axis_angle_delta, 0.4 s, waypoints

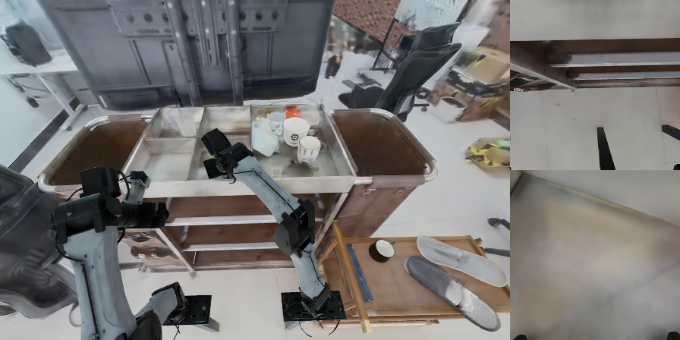R 424 79 386, 61 22 -76, 36 -93 2, 83. L 197 271 426, 48 -1 -88, -2 -100 0, 94. Camera -107 -41 958, 66 0 -75, -2 -100 -2

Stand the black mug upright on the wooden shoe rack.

right position: -1.4 -1.1 -0.6; rotation: -0.17 0.98 -0.05 3.7; gripper: 7.7
left position: 0.0 0.0 0.0; rotation: -0.69 0.54 0.49 0.1; gripper: 9.4
